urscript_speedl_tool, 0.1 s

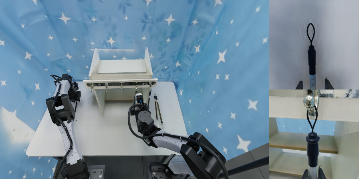R 14 616 461, -17 -2 99, 99 -1 17, 11. L -436 835 596, -2 99 13, 99 1 11, 28. Camera 849, 0 76 65, 100 -1 0

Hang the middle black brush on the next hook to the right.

speedl(in_tool([-0.028, 0.013, -0.006, 0.00, -0.07, -0.03]), a=5) # right
rq_move(186) # right
speedl(in_tool([-0.001, -0.011, -0.002, 0.03, 0.00, 0.00]), a=5) # left
rq_move(236) # left
